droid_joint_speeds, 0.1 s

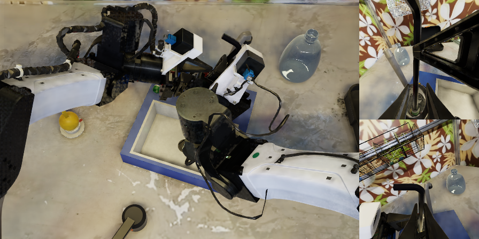R joints 48 102 52 40 65 33, 393 -85 193, 96 -28 -8, -29 -87 -40, 11. L joints -26 123 80 17 59 30, 408 -55 134, 1 -97 -24, -99 1 -11, 31. Camera 4 0 696, 48 0 -88, 0 -100 0

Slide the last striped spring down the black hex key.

[-0.01, 0.01, -0.01, 0.02, -0.01, 0.00, 1.00, 0.01, -0.08, 0.21, -0.69, -0.16, 0.35, 0.66]
